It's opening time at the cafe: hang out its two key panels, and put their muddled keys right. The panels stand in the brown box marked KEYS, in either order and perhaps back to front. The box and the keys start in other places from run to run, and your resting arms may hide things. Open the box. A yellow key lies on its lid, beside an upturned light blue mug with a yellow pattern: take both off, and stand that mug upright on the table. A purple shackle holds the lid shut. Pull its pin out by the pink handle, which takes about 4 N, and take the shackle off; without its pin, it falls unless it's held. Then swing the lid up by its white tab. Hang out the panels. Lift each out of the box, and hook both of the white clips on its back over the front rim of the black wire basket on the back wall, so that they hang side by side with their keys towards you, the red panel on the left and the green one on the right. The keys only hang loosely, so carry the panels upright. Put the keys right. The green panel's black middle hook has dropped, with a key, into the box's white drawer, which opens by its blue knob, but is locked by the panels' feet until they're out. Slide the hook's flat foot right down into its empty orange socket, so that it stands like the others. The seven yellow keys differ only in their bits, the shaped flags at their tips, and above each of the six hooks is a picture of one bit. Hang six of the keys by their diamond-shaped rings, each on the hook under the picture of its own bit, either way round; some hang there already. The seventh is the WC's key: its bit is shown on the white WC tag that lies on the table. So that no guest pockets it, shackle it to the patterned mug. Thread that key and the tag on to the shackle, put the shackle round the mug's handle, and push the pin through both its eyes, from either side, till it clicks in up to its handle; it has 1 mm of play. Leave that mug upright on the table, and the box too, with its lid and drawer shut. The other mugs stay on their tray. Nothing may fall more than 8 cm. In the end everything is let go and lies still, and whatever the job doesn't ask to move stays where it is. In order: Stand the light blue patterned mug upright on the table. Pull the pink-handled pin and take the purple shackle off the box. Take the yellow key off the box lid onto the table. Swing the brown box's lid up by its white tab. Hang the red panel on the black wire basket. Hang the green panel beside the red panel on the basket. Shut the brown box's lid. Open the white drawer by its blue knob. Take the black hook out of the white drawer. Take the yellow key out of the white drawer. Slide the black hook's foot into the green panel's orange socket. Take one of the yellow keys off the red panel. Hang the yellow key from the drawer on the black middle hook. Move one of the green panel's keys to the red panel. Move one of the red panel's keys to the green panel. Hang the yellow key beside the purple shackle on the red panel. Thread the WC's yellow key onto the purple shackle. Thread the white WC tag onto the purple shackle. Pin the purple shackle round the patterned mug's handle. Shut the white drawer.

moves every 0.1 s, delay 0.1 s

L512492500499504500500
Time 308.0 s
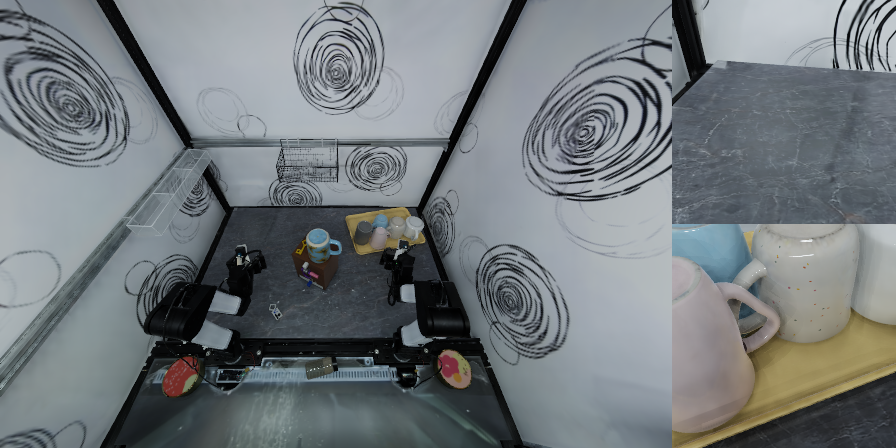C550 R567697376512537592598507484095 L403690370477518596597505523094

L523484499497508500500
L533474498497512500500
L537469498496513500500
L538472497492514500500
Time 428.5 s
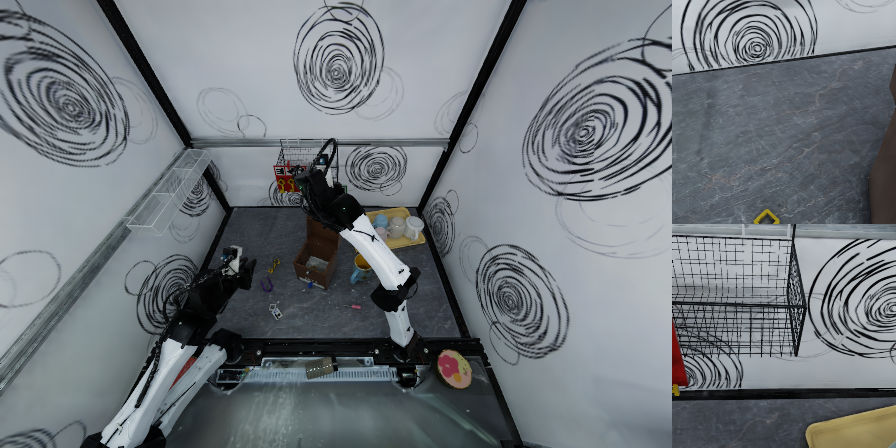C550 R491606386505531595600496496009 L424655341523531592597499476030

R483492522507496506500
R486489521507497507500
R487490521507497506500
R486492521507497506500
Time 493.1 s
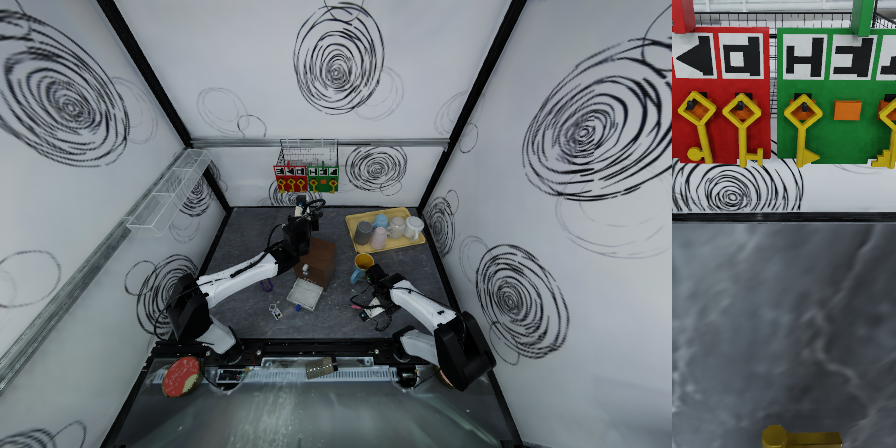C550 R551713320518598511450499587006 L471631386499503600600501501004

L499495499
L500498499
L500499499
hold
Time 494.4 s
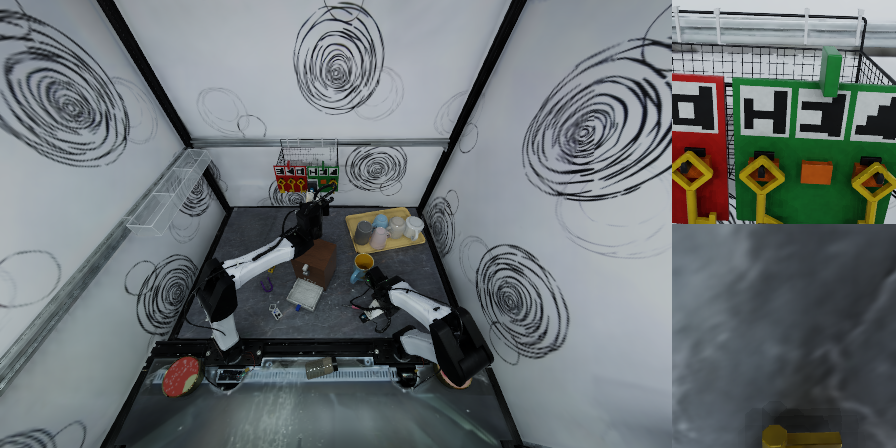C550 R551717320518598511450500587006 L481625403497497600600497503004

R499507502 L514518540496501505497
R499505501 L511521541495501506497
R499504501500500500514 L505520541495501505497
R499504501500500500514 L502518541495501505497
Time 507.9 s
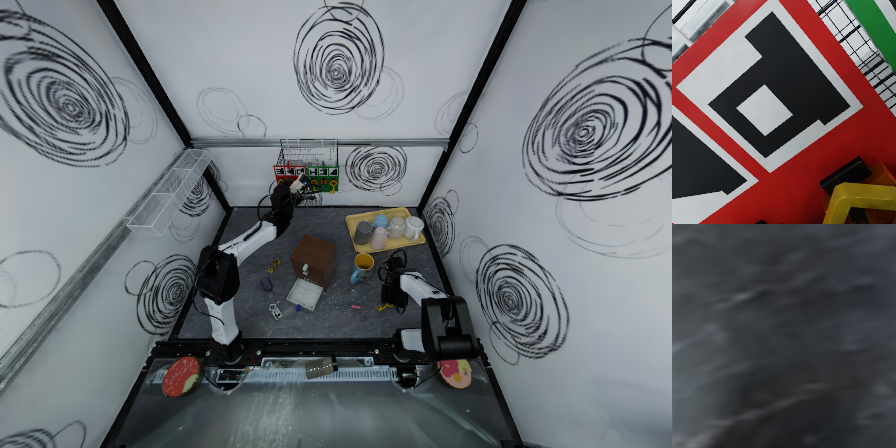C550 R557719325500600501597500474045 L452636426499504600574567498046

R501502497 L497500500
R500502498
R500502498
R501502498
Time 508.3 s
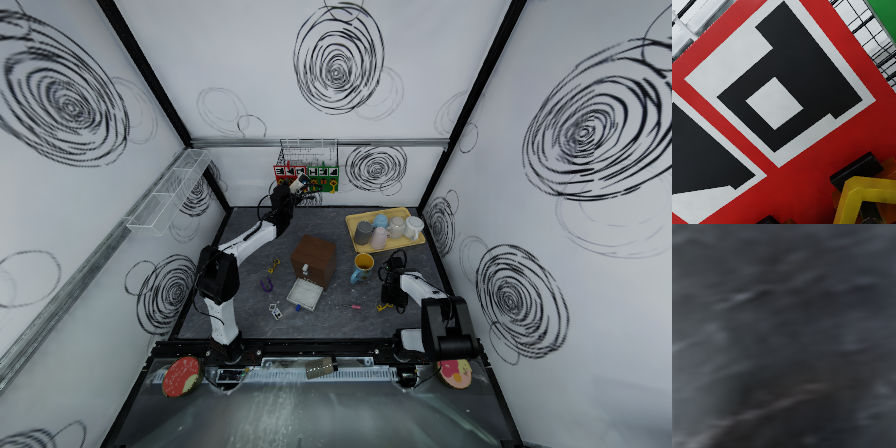C550 R557719325500600501597500474045 L451636426497504600574567499046

R501502497
R501502497 L500500500500500500471
R501502497 L500500500500500500471
R500502497 L500501500500500500485
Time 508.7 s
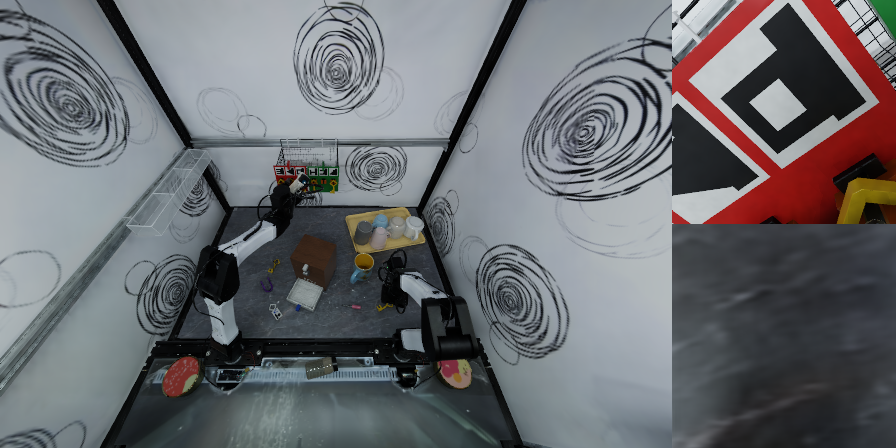C550 R557719325500600501597500474045 L451636426497503600575567500029

R500502498 L500501500500500500493
R501502498 L500501500500500500493
R501502498 L500501500500500500493
R500502498 L500494499501500499490
R500502498 L499488498502500499490
R501502497 L500487496
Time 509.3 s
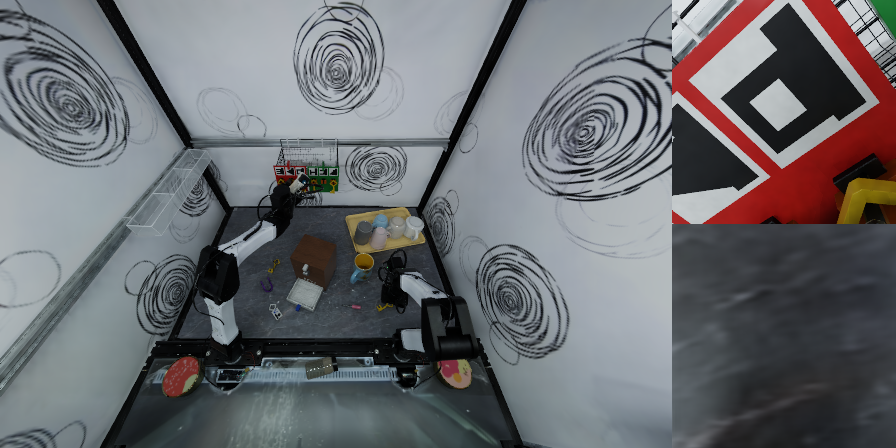C550 R557719325500600501597500474045 L451636426497503600575567500025

R501502497 L502486493502501499490
R501502497 L503485491502501499490
R500502498 L503485488
R500502498 L503486485
R501502498 L502486485502502499490
R501502498 L501486486
R501502498 L501486488
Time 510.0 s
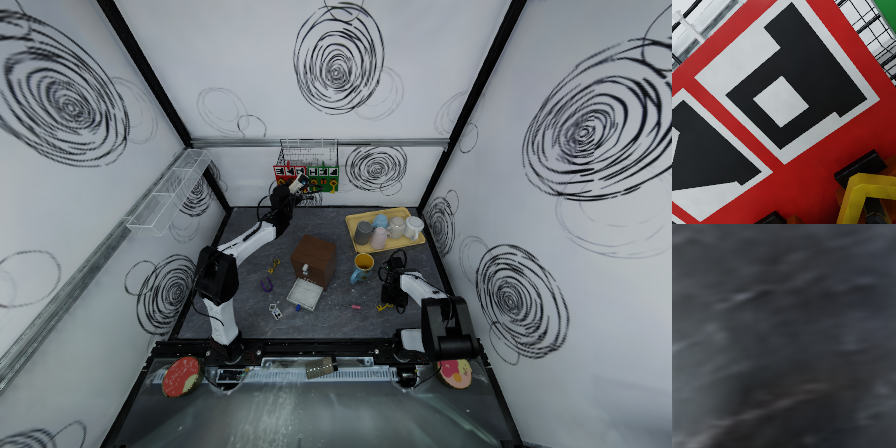C550 R557719325500600501597500474045 L451636426497503600575567500025

R501502498 L503487489
R501502497 L503487489
R501502497 L501487491
R500502497 L502490494
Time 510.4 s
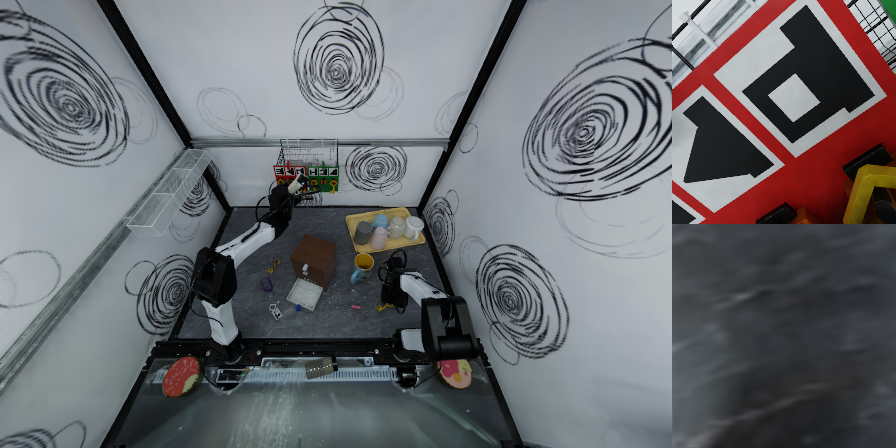C550 R557719325500600501597500474045 L450634424498502600575566501025

R501502498 L503496497
R501502498 L503501499
R500502498 L501502500
R501502498 L501502500
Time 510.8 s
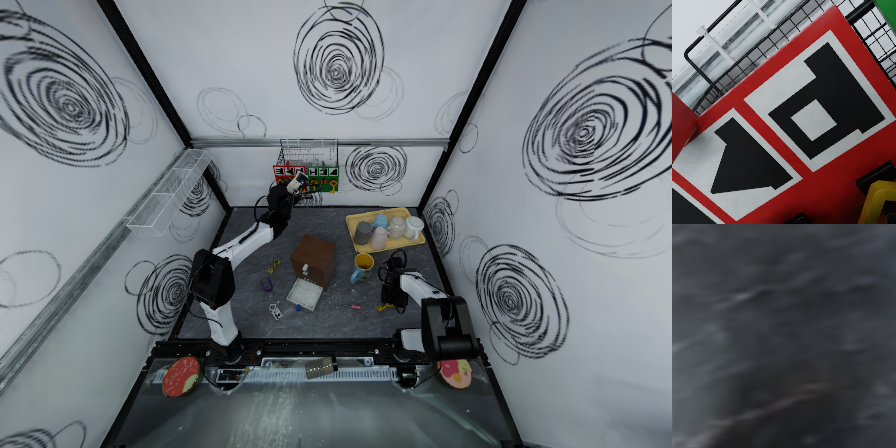C550 R557719325500600501597500474045 L451632423498501600575566501025

R501502498 L501502500
R501502497 L501502500
R500502497
R501502497
R501502498
R500502498
R500502498500500500471 L499500493
R501502498500500500471 L498500486499501500490
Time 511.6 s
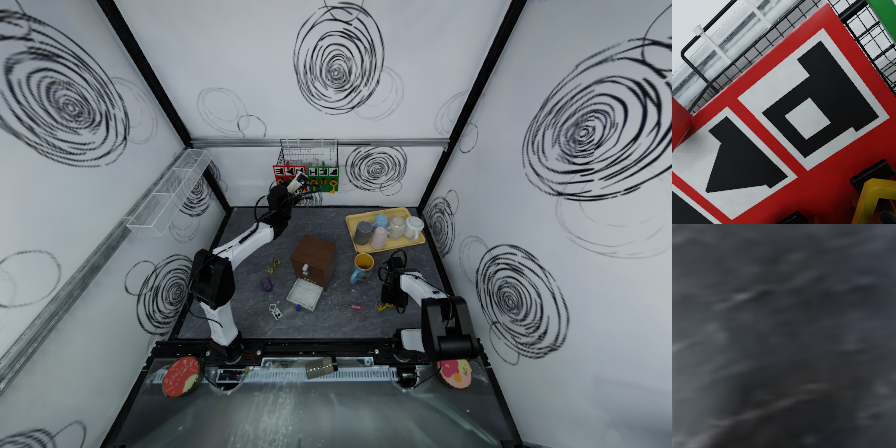C550 R557719325500600501597500474032 L451633423498502600575566500025

R499488498500499500484 L501501473497503501490
R498475498500498500491 L504498464496505501490
R496465505504496499491 L508501459492508501490
R493459515509494497491 L511506458490510502490
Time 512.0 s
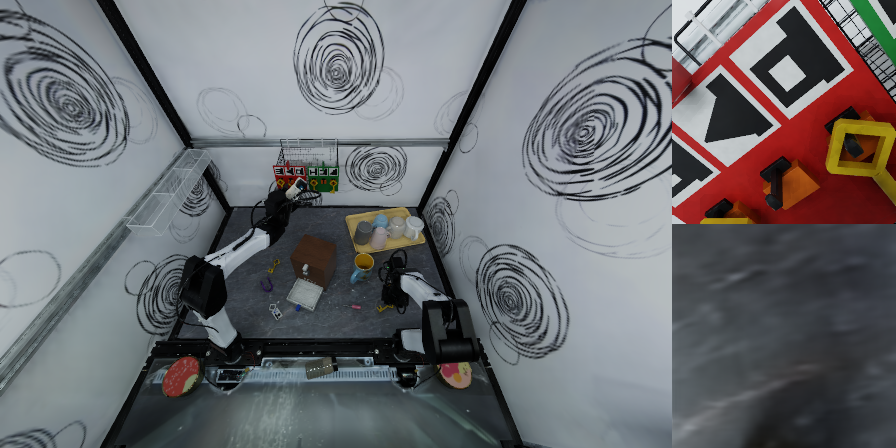C550 R557717324501600500597500474026 L451634414501506600574567495025

R492462517511493496490 L513513462487511503490
R491464516511492495490 L514521462485511504490
R491463517512492495490 L515525462484512504490
R491461521514492495490 L515528460483512504490
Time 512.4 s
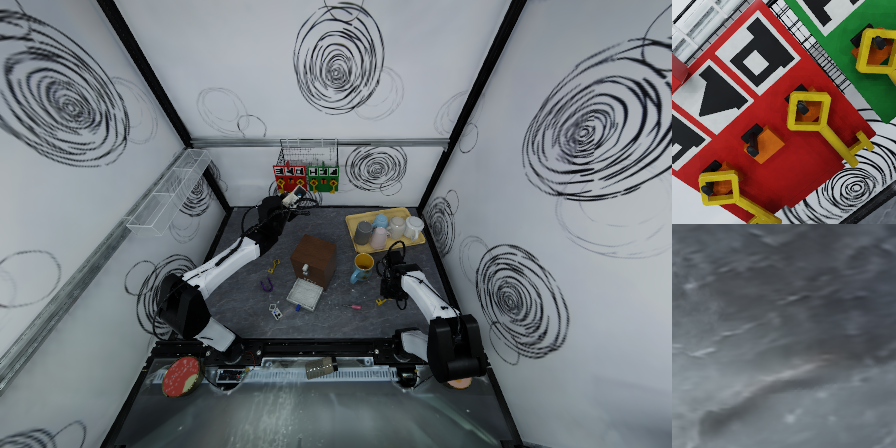C550 R555706329503599511598499482026 L454634400511516598572567482025

R494470517511495496490 L511522473487509503490
R494469517512495496490 L510521472487508503490
R492467518513494496490 L510523469487508503490
R489460522516492495490 L512525461485510504490
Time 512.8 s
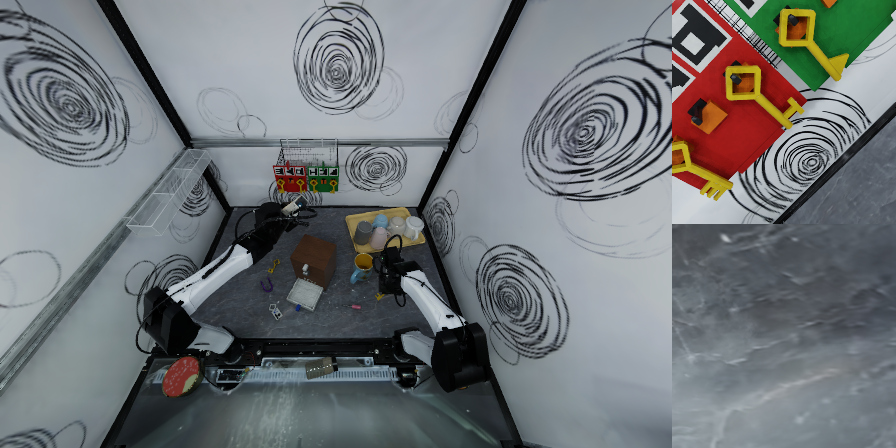C550 R552699333506598520599496489026 L457637389519527594568566467025

R492466520514494497490 L509518471488508503490
R492466520514494496490 L508517471488507503490
R491464521515494496490 L509521468487507503490
R486457525518492495490 L511524460485509504490
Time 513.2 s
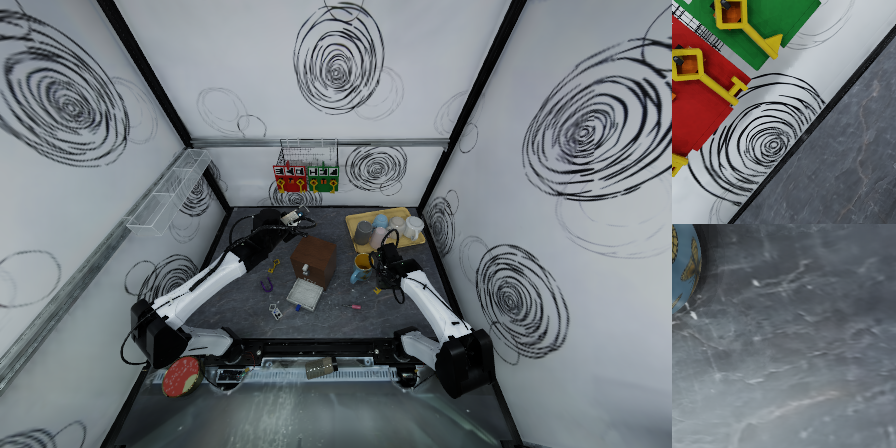C550 R549691337508595531600493497026 L460641377527538588563563454025

R490463521515494497490 L508520470488507503490
R490464523516494497490 L506520471488506504490
R488463525517494496490 L508523468486506505490
R483456530520492496490 L511526460484508505490
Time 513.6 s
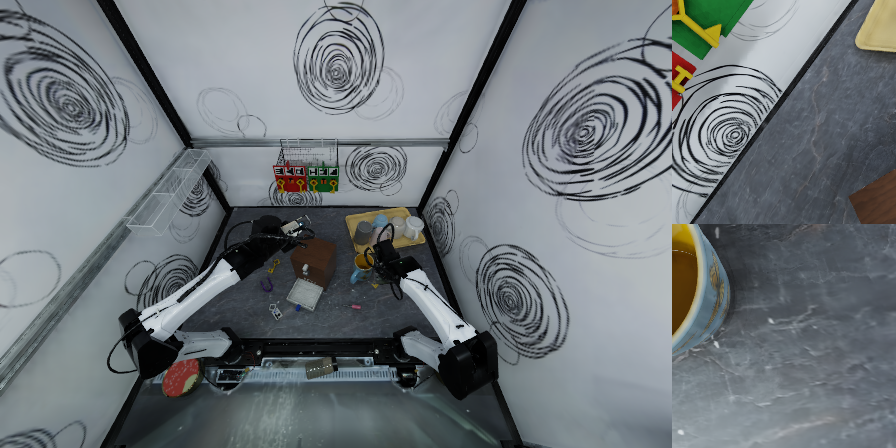C550 R547685341509591540599489503026 L462643367532546583558559444025

R486461527518494498490 L507520471488505504490
R485463531518495498490 L506520471488505504490
R483464533518494497490 L508522469487505505490
R477459538520492496490 L512525462485506506490
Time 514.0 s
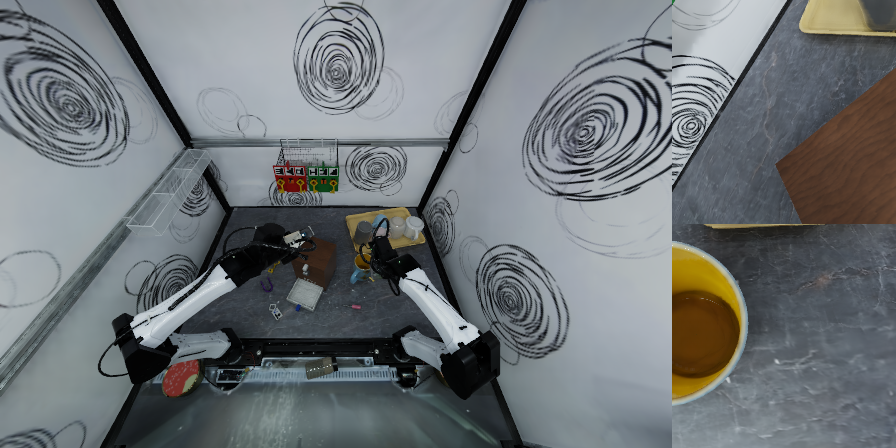C550 R543678347509586551598484510026 L466648355537557573551553433025

R482463533518494498490 L507520472488504505490
R481463535519495498490 L507521474488503505490
R479463538520495497490 L510522473487503505490
R473461544522493496490 L515525467486505506490
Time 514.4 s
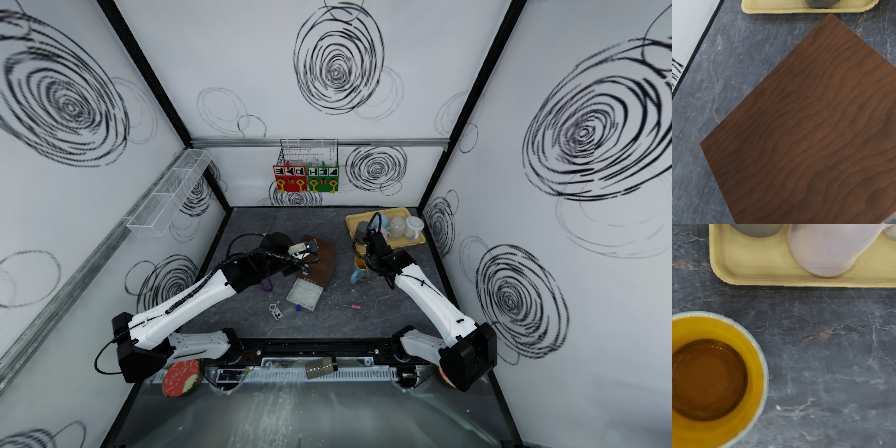C550 R539673353509580559597479514026 L469653346539565565546548425025

R478464537520495498490 L511519476489503505490
R477462538521496498490 L511523479488502506490
R475459540522495498490 L514528479487502507490
R469456546524494498490 L520534474485503509490
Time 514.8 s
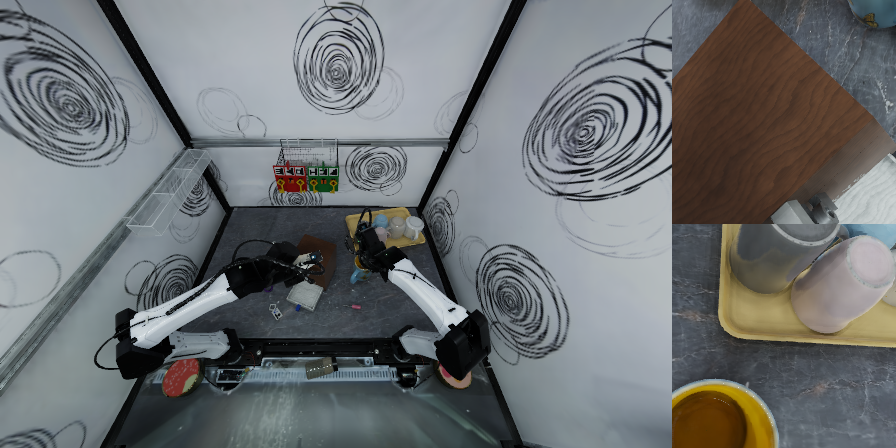C550 R533670362509573567594471519026 L473658337539573556540541418025

R475460537520496500490 L515525482488502507490
R474458537521496499490 L513526484489501507490
R472455539522496499490 L513527485488500507490
R467453544524495498490 L518534481486501509490
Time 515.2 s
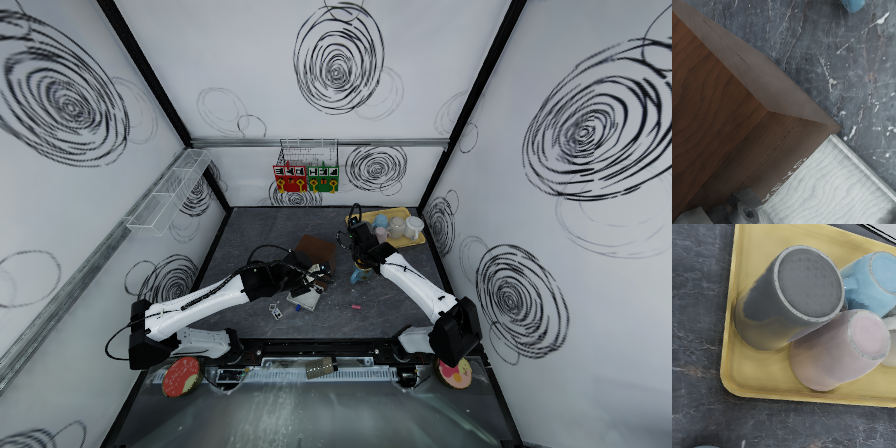C550 R526666372508564576590463522026 L478668329536582545535533412025

R474457535520497500490 L514528486489501508490
R474455535521497500490 L512530487489500509490
R472452536522496500490 L512531487488500509490
R466449541524496499490 L515539484486500511490
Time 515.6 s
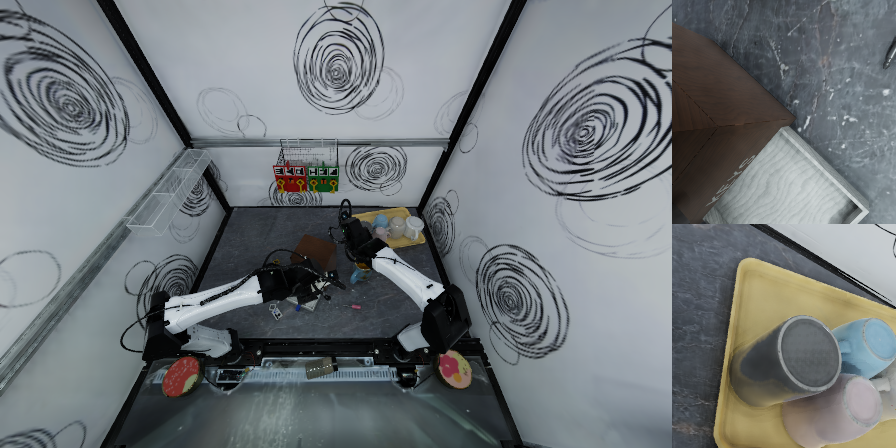C550 R520663379507557582587456523026 L481676325531588537531527409025

R472455532520497501490 L511532487489500509490
R472453531521497501490 L509532487489500510490
R471450532522497501490 L510533487488500510490
R466446537524496500490 L512542486486500513490
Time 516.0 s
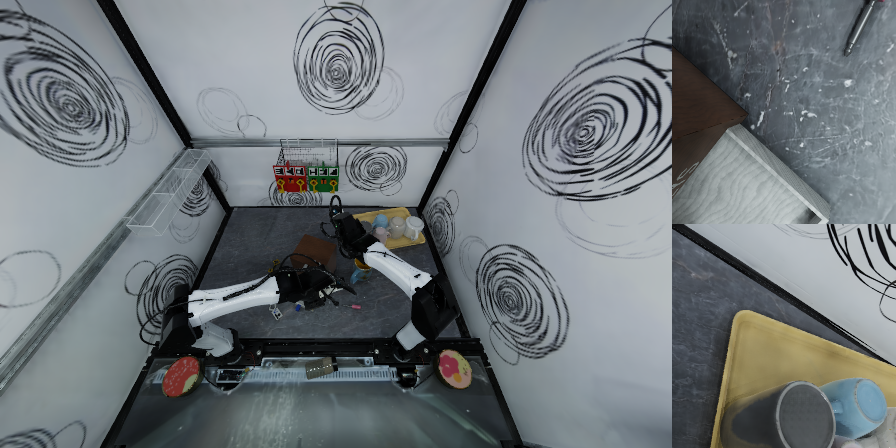C550 R512658389506546589582447522026 L486686321524594526529519406025

R472452529520497502490 L508535488488500511490
R472450527520497502490 L506535488488500511490
R471447528522497501490 L506534487488499511490
R464444533524497501490 L509543486486500513490
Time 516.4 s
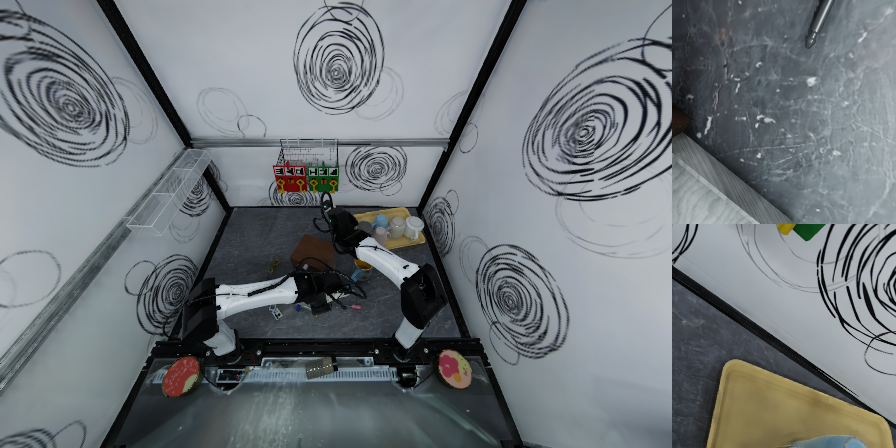C550 R506655397504538592578441521026 L489696318516597518528513405025

R472451525520498502490 L504536487488500512490
R472450524520498502490 L501532488489500511490
R471446524522497502490 L501526489490499510490
R465442529524496502490 L503530489490500511490
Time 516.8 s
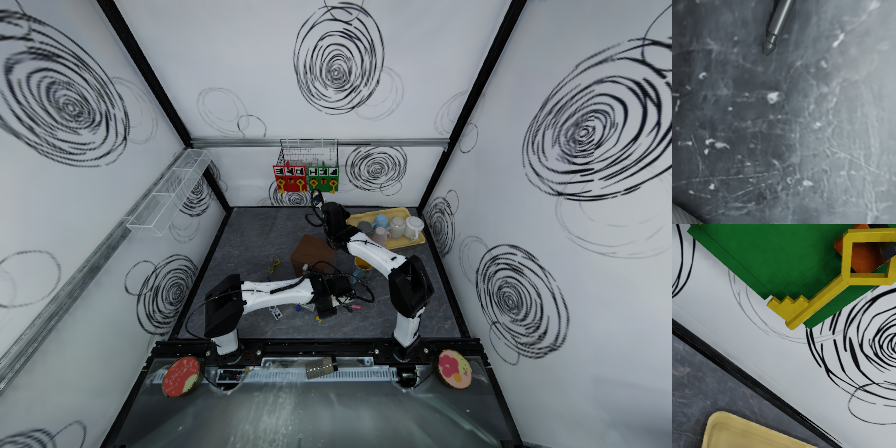C550 R497650406501526597573434517026 L492706316509599508528506404025

R472450520520497503490 L499526490491500510490
R472450520520497503490 L494526491493500509490
R471447522521497502490 L493523493495500507490
R474448519520497504490 L493521495496500507490
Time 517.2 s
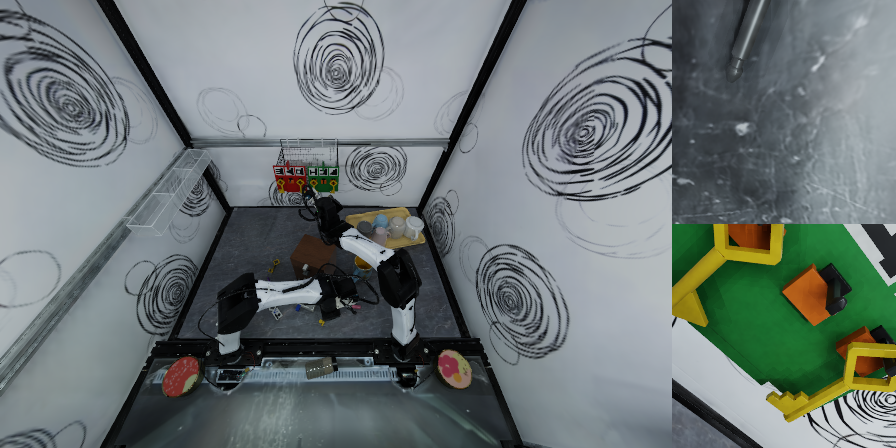C550 R490645414499515599568428512026 L494711314506600504528502404025

R483455520517498505490 L491524494495500508490
R491461522514499506490 L489525493495500508490
R494461518512499507490 L488525493495500508490
R496464510511499508490 L487525493496501508490
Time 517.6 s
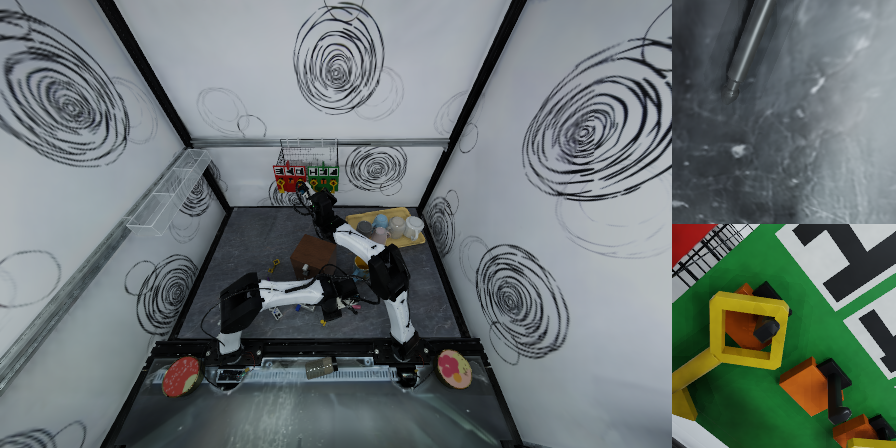C550 R485642421498509600566426508026 L495713315507600504529502404025

R499467503510499508490 L487523494496501509490
R498467501510499508490 L487521494496501509490
R497467501510498508490 L487518494496501508515
R497467500510498508490 L487517494496501508515
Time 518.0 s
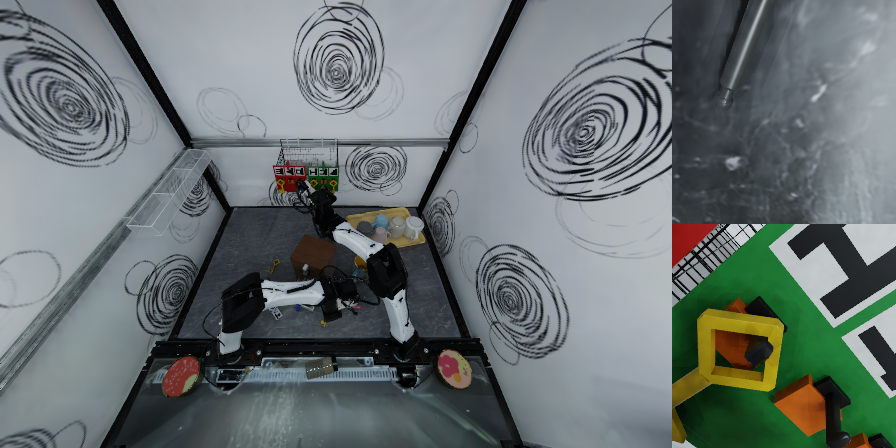C550 R485642422498508600566426508026 L495715315507600504529502404028

R497469500509499508490 L487516493496501508511
R499476500507499506490 L486516493496501509500
R499485500504500504490 L486515493496501508500
R500495500 L488510494497501507500
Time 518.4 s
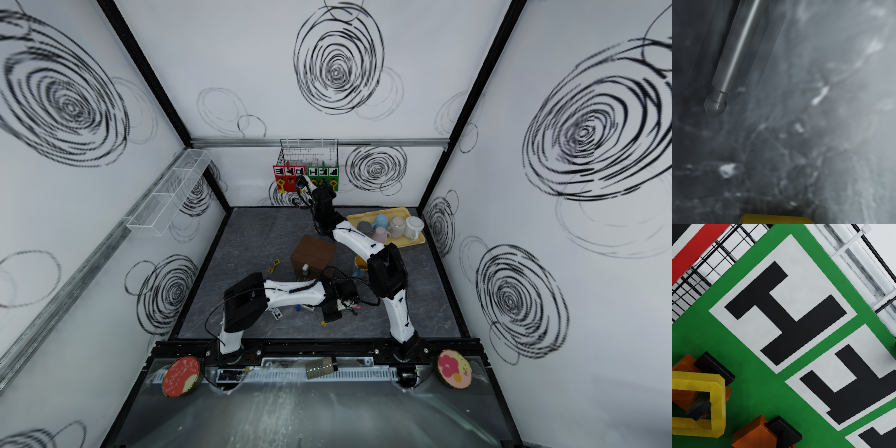C550 R485635422496501600570429503026 L495717314504600503529502404039

R500499500 L492491496498501504500
L496474498
L494460503502500499508
L496447508506500494508
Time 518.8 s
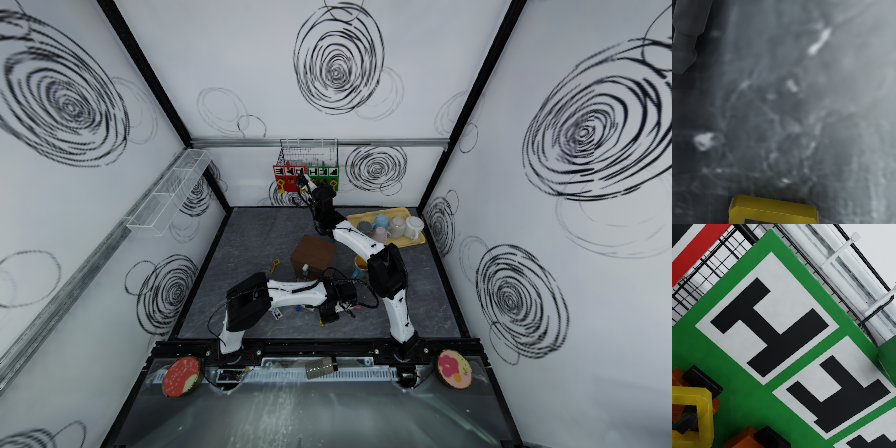C550 R485633422496500600571430502026 L490717312496600499528500404043

R500502500 L497450510507500492500
R500502500 L493449513510500490500
R500503500 L486453515512500490500
R500503500 L479453517514500490500
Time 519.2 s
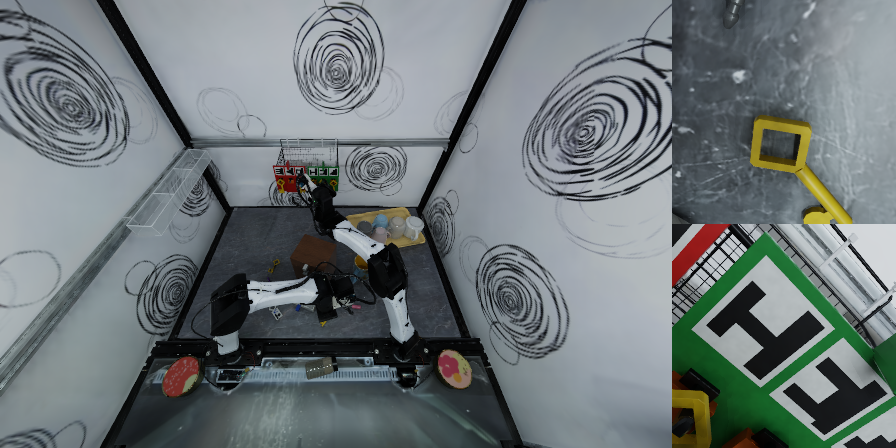C550 R485633422496500600572430502026 L490705312504600504528502404046

R500503500 L484464516512500492500
R500503500 L484464518513499492500
R500503500 L482465518514499491500
R500502500 L477459520517499490500
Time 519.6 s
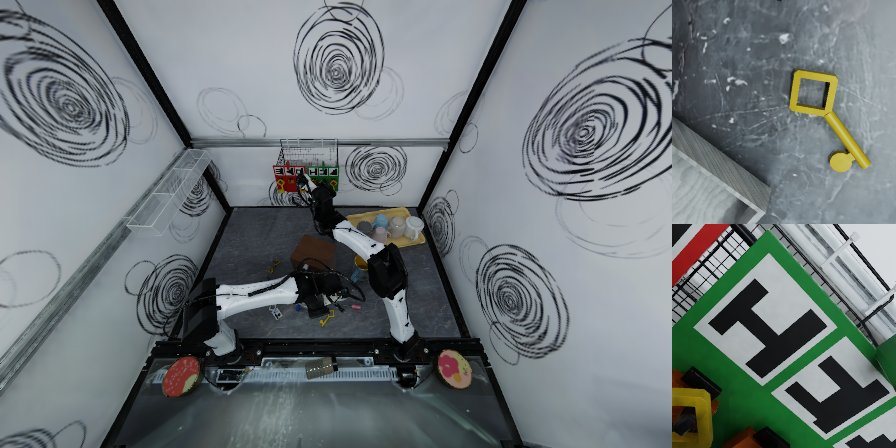C550 R485633422496500600571430503026 L482694314511599513527510404046

L485464519514499490500
L487462521516498489500
L484465522516498490500
L479461523518497489500
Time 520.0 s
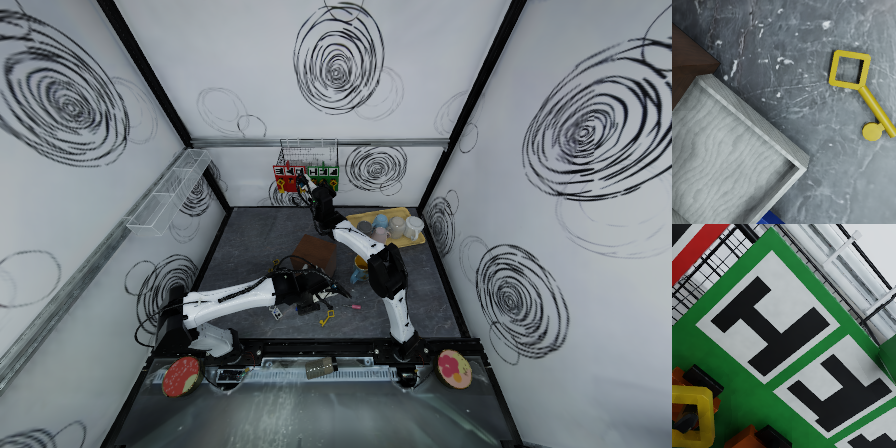C550 R485634422496500600571430503026 L477686317519596522529517406046

L480454529520497487500
L481454533521496487500
L482458535521496488500
L483462539521495489500
